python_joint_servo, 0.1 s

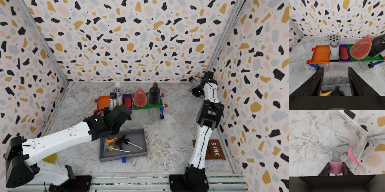R joints -19 148 136 -51 -13 -51, 586 -464 64, 50 7 -86, 51 -83 23, 30. L joints -57 83 68 -30 -51 -38, 308 70 267, 90 5 -43, 6 -100 0, 54. Camera -128 -58 873, 64 -2 -77, -1 -100 1
right.servo_j([-0.328, 2.584, 2.379, -0.888, -0.227, -0.883])
right.gripper.move(0.030)
left.servo_j([-0.988, 1.441, 1.188, -0.532, -0.899, -0.655])
left.gripper.move(0.054)

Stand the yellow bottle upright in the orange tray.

right.servo_j([-0.327, 2.569, 2.374, -0.880, -0.232, -0.882])
right.gripper.move(0.000)
left.servo_j([-0.985, 1.290, 1.063, -0.616, -0.860, -0.698])
